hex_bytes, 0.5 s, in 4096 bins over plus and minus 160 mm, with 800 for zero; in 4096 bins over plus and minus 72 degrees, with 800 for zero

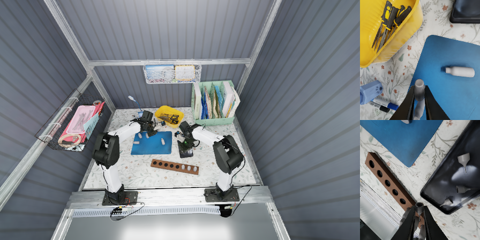R 7 820 389, -32 94 -12, 73 33 59, 15. L -198 817 562, 24 88 40, 35 30 -88, 20. Camera 892, -1 77 63, 100 1 0

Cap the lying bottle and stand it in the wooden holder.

8F658959385E7A2BA7E5E870BE94E88A1A8569FD7B
